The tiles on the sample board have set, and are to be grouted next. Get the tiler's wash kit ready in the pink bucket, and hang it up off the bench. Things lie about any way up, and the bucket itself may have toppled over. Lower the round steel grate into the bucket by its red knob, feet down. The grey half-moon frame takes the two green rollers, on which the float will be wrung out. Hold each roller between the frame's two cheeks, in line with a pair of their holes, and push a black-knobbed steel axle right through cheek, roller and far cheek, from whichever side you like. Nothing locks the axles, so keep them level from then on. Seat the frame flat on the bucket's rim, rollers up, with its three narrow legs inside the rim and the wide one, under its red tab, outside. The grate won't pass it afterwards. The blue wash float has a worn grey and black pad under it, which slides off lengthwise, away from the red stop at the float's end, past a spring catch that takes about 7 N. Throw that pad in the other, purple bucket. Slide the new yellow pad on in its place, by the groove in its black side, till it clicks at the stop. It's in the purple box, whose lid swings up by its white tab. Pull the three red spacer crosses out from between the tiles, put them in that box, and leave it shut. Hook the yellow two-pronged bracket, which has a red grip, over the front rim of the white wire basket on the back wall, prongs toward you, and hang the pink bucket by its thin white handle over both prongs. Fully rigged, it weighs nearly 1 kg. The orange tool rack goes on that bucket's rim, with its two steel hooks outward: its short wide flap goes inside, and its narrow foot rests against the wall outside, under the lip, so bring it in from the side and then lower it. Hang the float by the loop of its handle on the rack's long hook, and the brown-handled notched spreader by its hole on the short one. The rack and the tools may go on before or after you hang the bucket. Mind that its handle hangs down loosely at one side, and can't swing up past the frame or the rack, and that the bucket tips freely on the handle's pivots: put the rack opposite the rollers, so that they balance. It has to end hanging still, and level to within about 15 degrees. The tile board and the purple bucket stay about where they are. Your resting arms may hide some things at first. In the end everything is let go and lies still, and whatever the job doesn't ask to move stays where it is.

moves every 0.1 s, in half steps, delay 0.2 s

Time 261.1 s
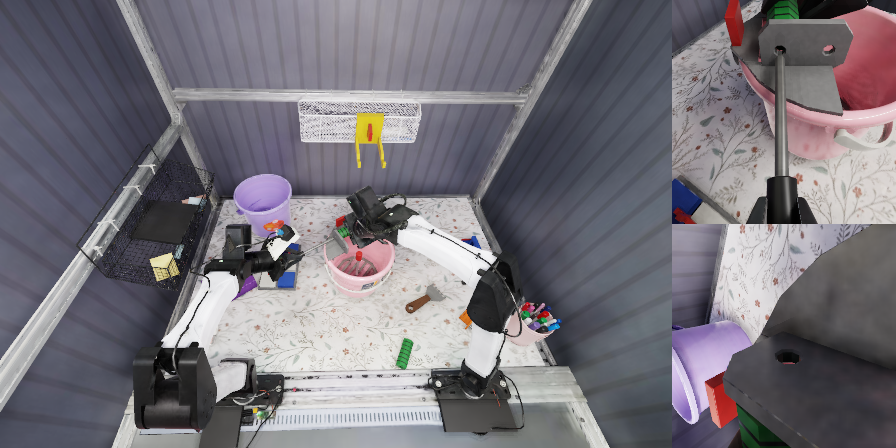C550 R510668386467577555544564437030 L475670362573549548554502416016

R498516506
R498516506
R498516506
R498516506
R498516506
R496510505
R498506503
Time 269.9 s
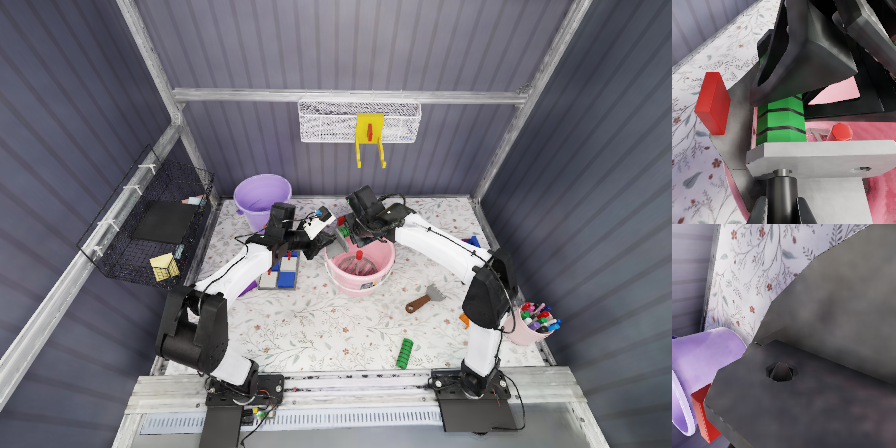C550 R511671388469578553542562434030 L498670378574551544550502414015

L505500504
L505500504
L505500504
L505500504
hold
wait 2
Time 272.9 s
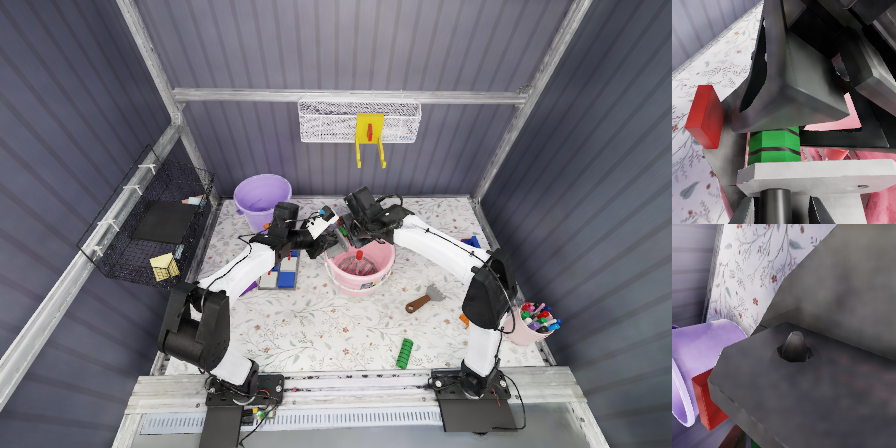C550 R509671387466577554544563436038 L500670379575549544549502413030

R510502497 L495502496
R510502497 L495502496
R511502499 L494502498
R510502497 L494502498
R508500496 L495502496
R508500496 L495502496
R508500496 L494502498
R508500496 L495502496
R508500496 L495502496
R508500496 L495502496
R505500497 L494502498
R505498497 L495502496
R505498497 L494500498
R507498498 L494500498
R509486492 L488494496
R510472487500500503500 L482486494501498498500
R514460478 L474480487
R519446472 L469474481
R524436466 L464466472
R527434463 L462464468
R536434457493506502495 L463464466
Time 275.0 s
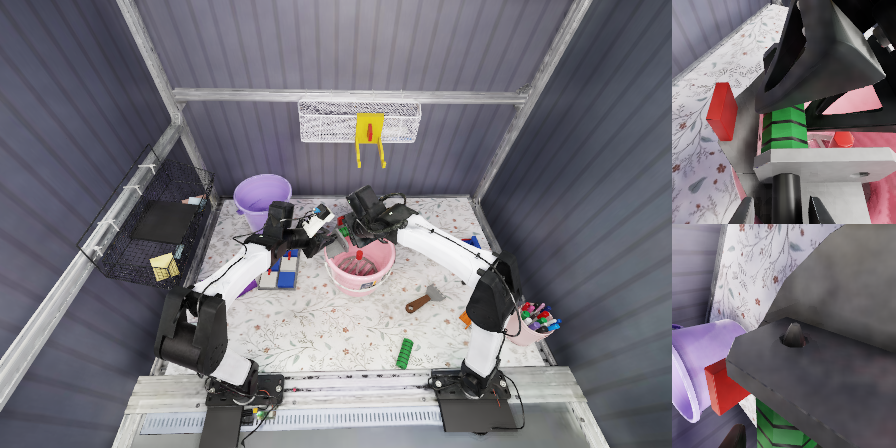C550 R511666385466577554543564436038 L496666379575548546551502414031

R542432449491510505495 L467464467498502503500
R564446448488518506500 L477468474
R581466449487524507500 L485468480
R576484458486524505500 L488474486
R585512473484526498500 L491482488
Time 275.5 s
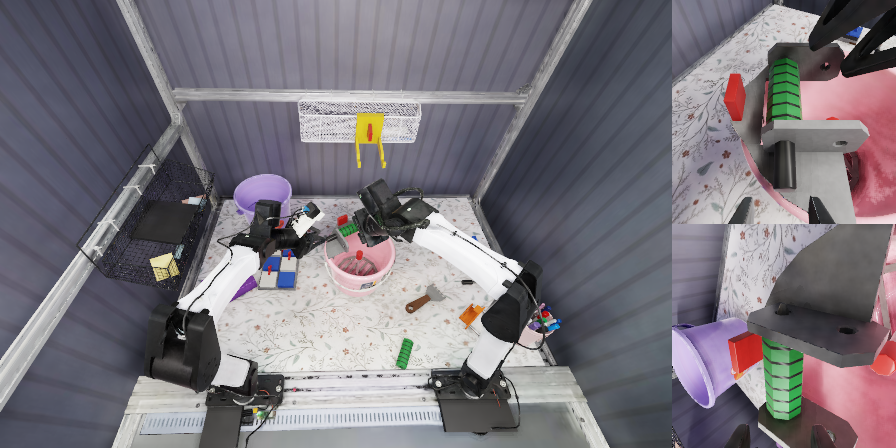C550 R518655377466577554536564432033 L490662375574549546552501414031

R590528489486528492500 L493486492
R597538492486530489500 L495486493502504501500
R601536495490530484500 L497486495
R598528501492530484500 L497486495
R599528504494528482500 L498486496
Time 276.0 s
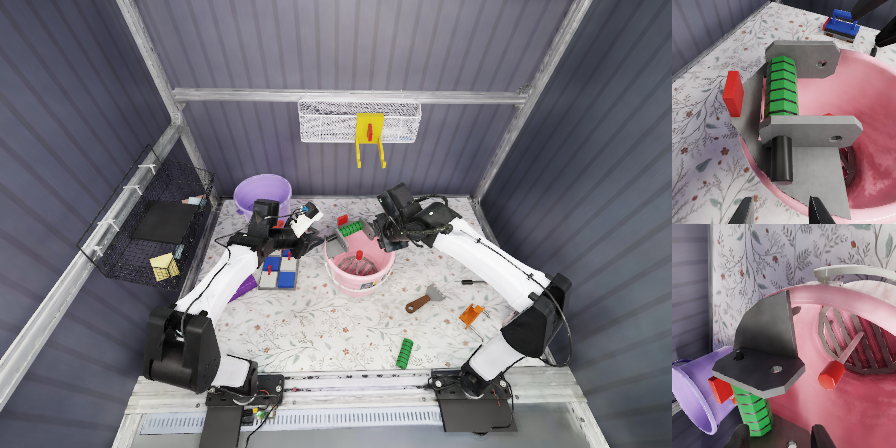C550 R534660375478582553526557422033 L490662374574550545551500414031

R574520500494520485500 L497486498
R574524500494520482500 L497486498
R577526499495520481500 L497486498
R594536500493522477500 L497486498
R575524498495518481500 L497486498
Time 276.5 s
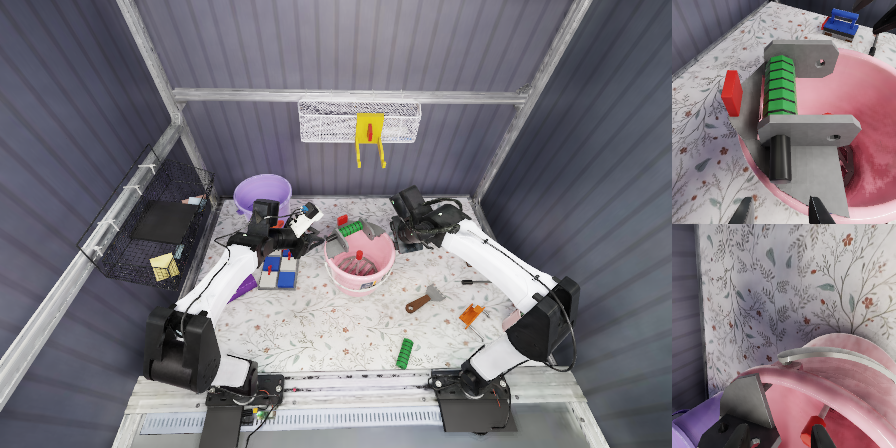C550 R548665377493584553519553418033 L490662374574550544551500414031

R575522498493516479500 L497488498
R578526498493514477500 L498492496
R594538497489518471500 L498494496
R575530495490512477500 L500496497
R573528494490510477500 L498494499
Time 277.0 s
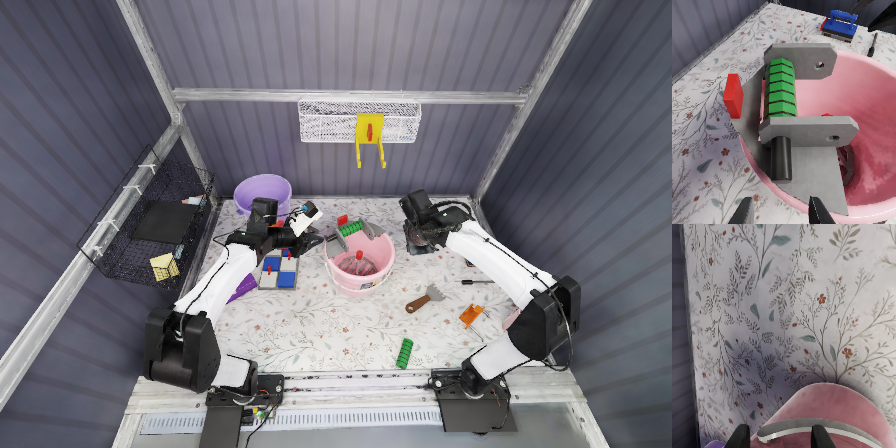C550 R562672379509586550514548414033 L489661374575550544550501413031

R579532493488510473500 L500494500
R592542493485512470500 L500494500
R571530494487508475500 L500492500
R569534493484508475500 L500494500
R573542491481508472500 L500494500
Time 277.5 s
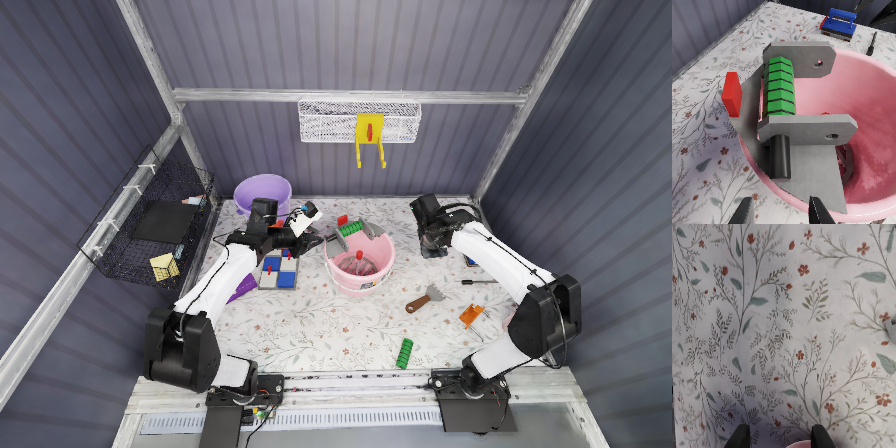C550 R575676379522586545512544411033 L489661373575550544550501413031

R590554486476510469500 L500494500
R570544486480508474500 L500494500
R568540485480506474500 L500494500
R572540483477506474500 L500494500
R587550477472508471500 L500494500
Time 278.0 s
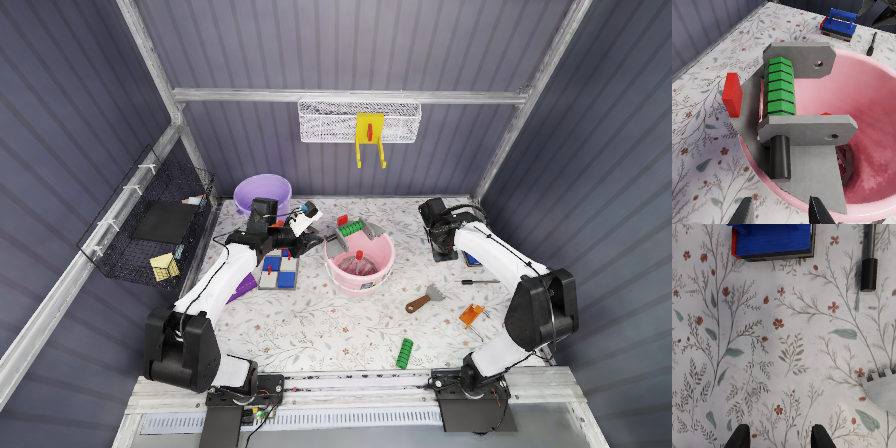C550 R587683379536586537510536407033 L489661374575550544550501413031

R567542479476504476500 L500494500
R565542475474502477500 L500494500
R567542473472502478500 L500496500
R575546470469504475500
R580554463463504476500
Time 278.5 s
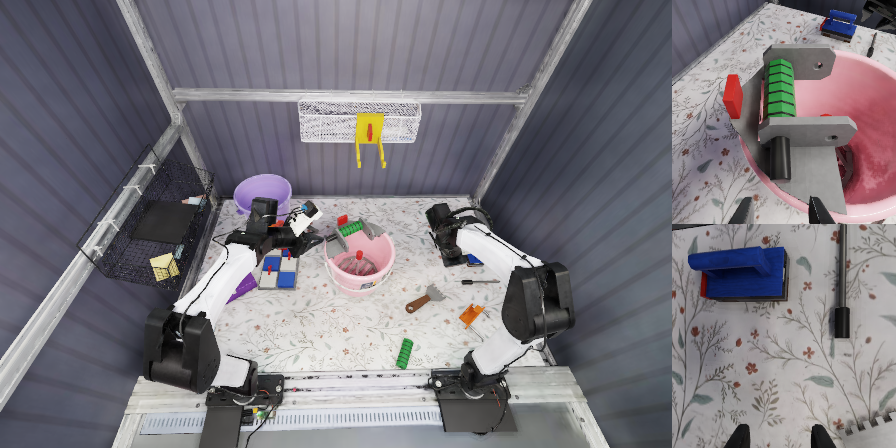C550 R600690376548584526509525403033 L489660374575550544550501413031

R574552461464502477500
R563544465469502481500
R552538469474500485500
R544534476477498487500
R539532477477498490500
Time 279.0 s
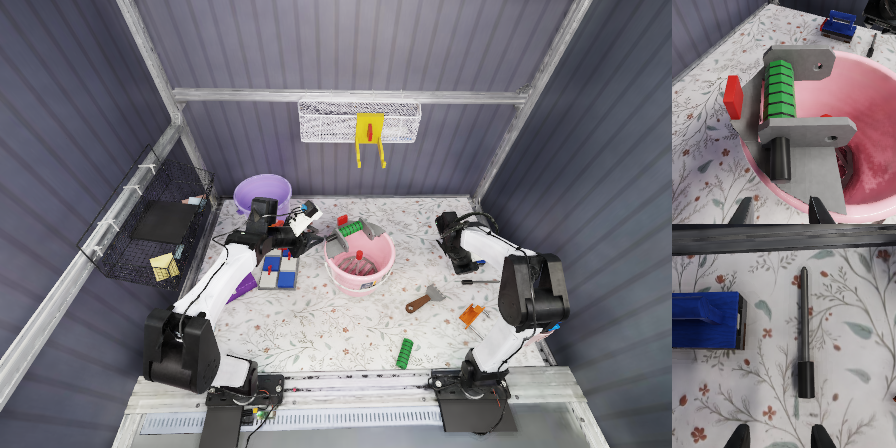C550 R612699372557581512506510401033 L489660374575550544550501413031

R533528477479498491500
R528524481483498492500
R524522483485498493500
R524522483487500495500
R522524484487500495500
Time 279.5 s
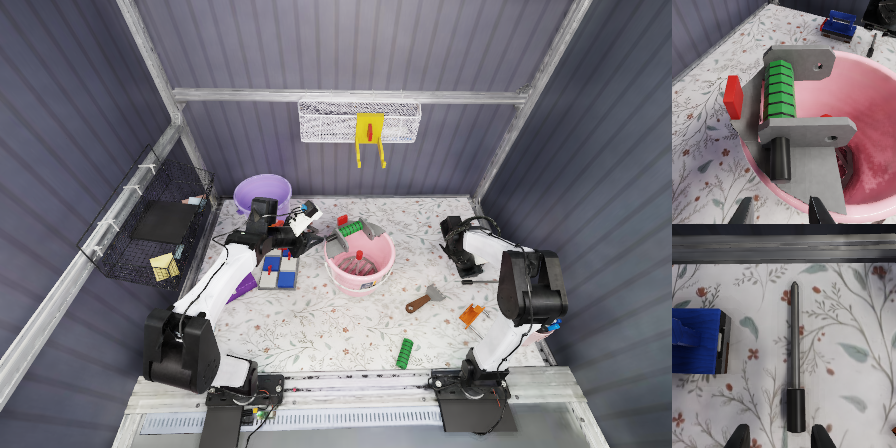C550 R616703371559580509507506400033 L489660374575550544550501413031

R519522482487500495500
R518520484485498496500
R518518484485498496500
R516516482485498496500
R513516480485500496500
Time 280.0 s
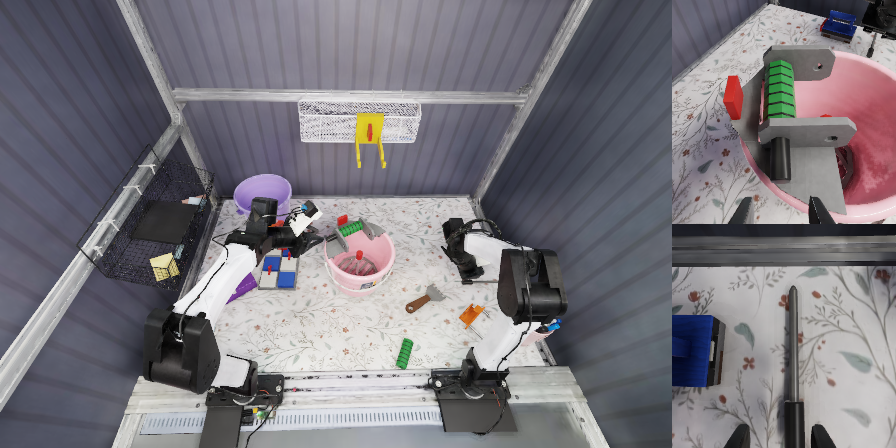C550 R619705371559580508507505400033 L489660374575550544550501413031

R509512479485500496500
R509512479485500496500
R509510479485500496500
R509510479485500496500
R509510479485500496500
R509510479485500496500
R509510479485500496500
R508508483488500496500
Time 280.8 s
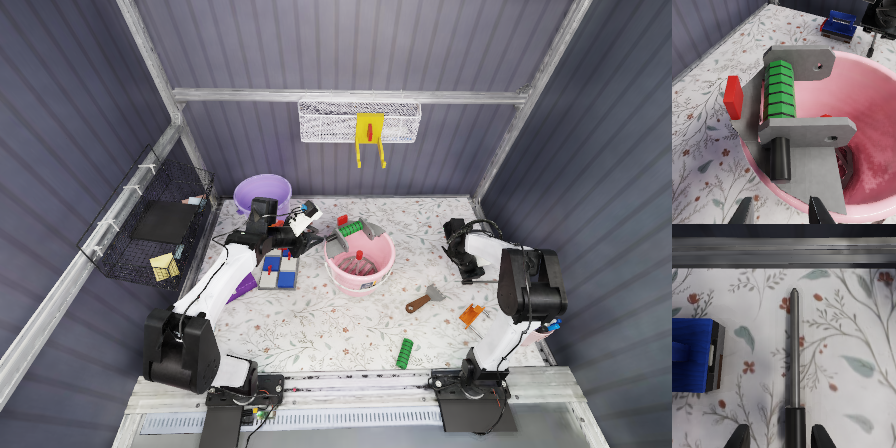C550 R619706371560580508507505400033 L489660374575550544550501413031

R507504485491500498500
R505502491
R503502492
R502500494
R501500493
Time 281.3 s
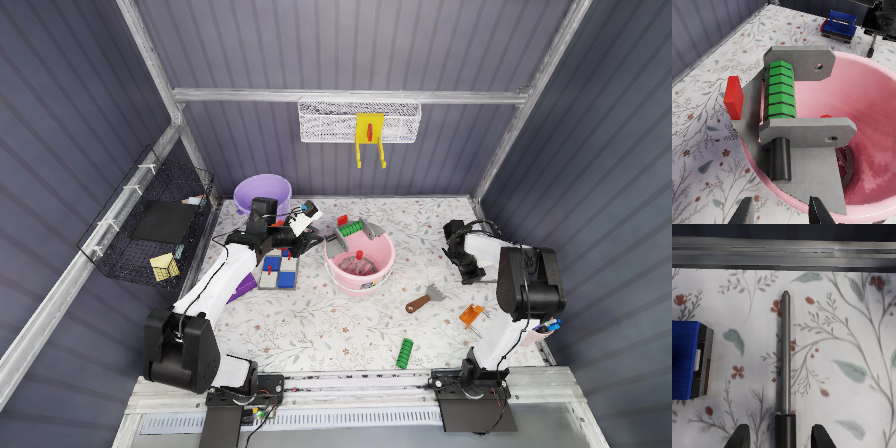C550 R620707370561579505507501400033 L489660374575550544550502413031

R501500493
R499500494
R499500494
R499500494
R501500496
R501500496
R501500496
R501500496
R501500496
R501500496
hold
R505506497
R507512498
R517524501
R522536507
R528540509
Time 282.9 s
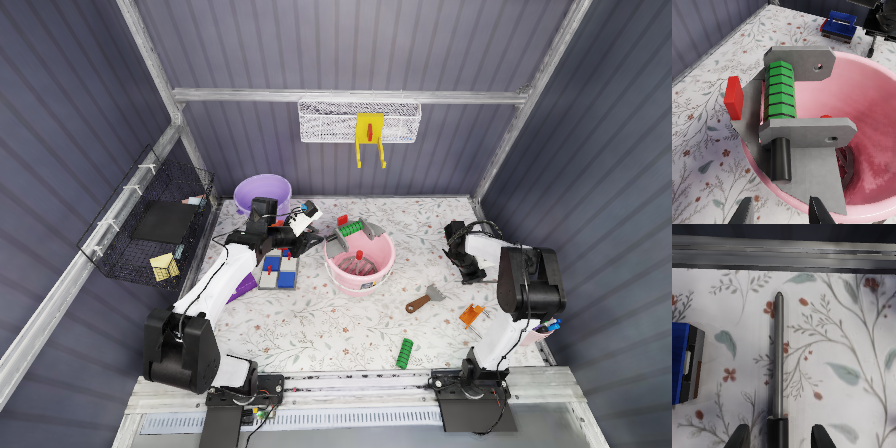C550 R621709369561579503507499400033 L489660374575550544550502413031

R525538514
R519526518
R514522518507498501500
R512518517507498501500
R512518514
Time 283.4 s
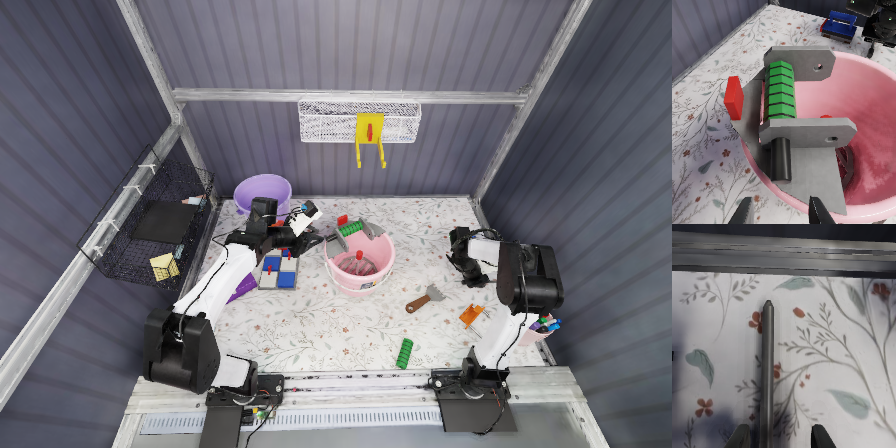C550 R626715368561579501506497400033 L489660374575550544550502413031

R507514513
R506514512
R506514512
R507514511
R505512509
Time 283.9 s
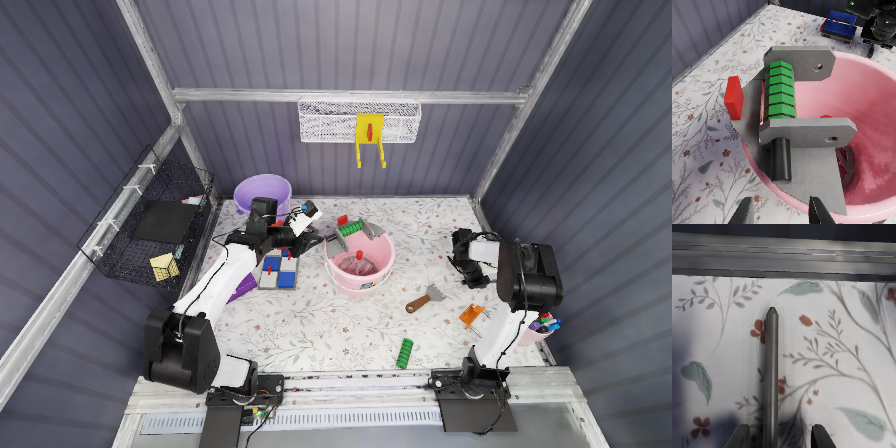C550 R628718369561579502506498400033 L489660374575550544550502413031

R505510509
R501508508
R500506510
R498506509
R498504509
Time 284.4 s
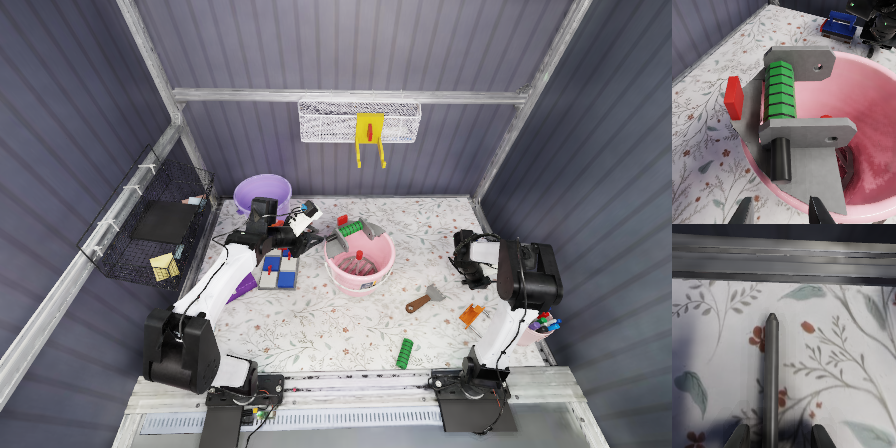C550 R630719369561579502506498400033 L489660374575550544550502413031

R498504509
R497504508
R497504508
R497504508
R497504508
R497504508
R498504506
R498504506
R498504503
R498502503
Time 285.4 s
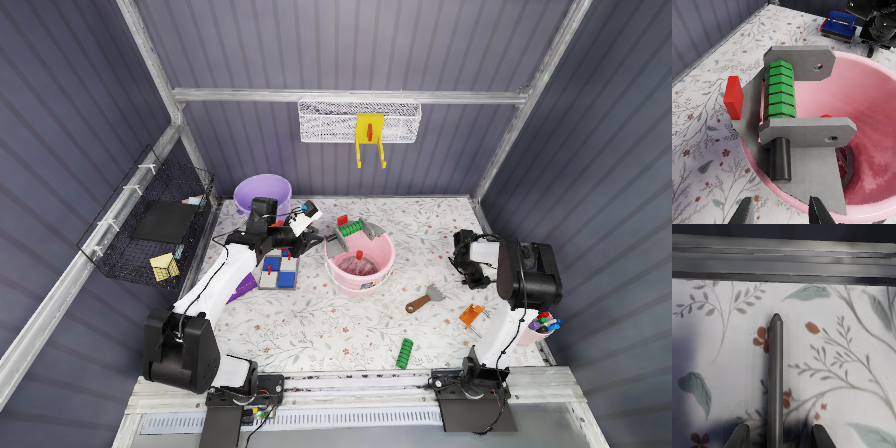C550 R630719370562579503507499400033 L489660374575550544550502413031

R496502502
R496502502
R496502502
R496502502
R496502502
R496502502
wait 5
